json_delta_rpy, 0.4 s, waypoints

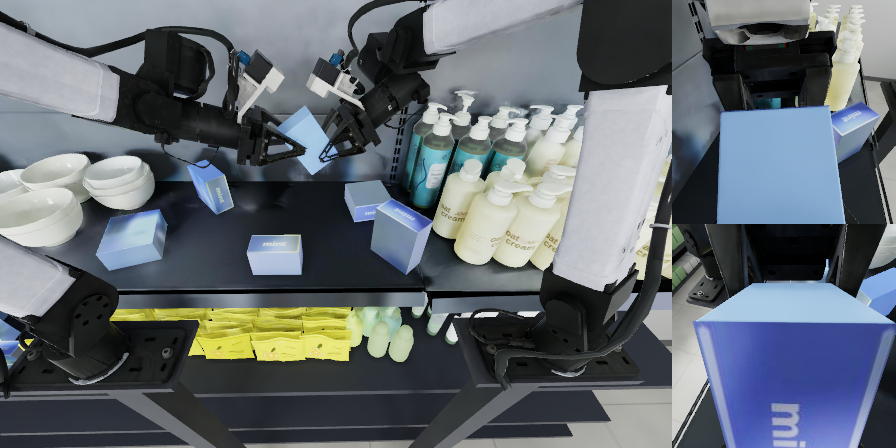R 283 15 180, -27 80 -53, 96 29 -4, 39. L 270 60 199, 21 -93 -31, -98 -22 1, 44. Camera -165 3 404, 75 -2 -66, -2 -100 1

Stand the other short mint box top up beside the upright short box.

{"right": {"position": {"x": -3.5, "y": -3.2, "z": -3.7}, "rotation": {"roll": -1.1, "pitch": 0.5, "yaw": 0.0}, "grip": 0.38}, "left": {"position": {"x": -0.1, "y": -1.2, "z": 1.2}, "rotation": {"roll": -0.1, "pitch": -0.3, "yaw": -0.1}, "grip": 0.78}}
